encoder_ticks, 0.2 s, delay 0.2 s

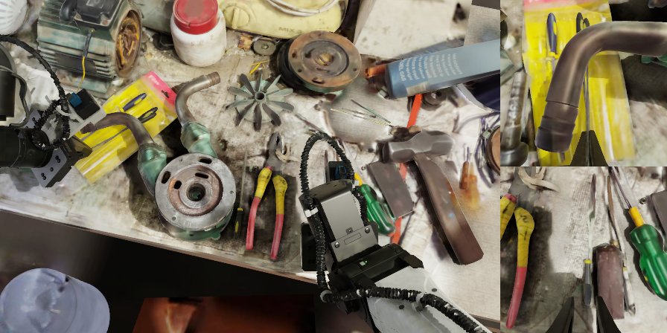R joints 39 95 47 -15 11 21, 300 -112 36, 47 12 -88, 25 -97 1, 21. L joints 10 98 44 -14 27 46, 344 296 26, 42 -38 -83, -67 -75 0, 2. Camera 72 -44 806, 37 9 -93, 23 -97 0
2488,3133,2578,1881,2178,2290,21,2165,3160,2551,1890,2351,2576,2

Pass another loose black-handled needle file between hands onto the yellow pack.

2491,3144,2573,1896,2177,2291,22,2175,3142,2549,1877,2364,2582,17
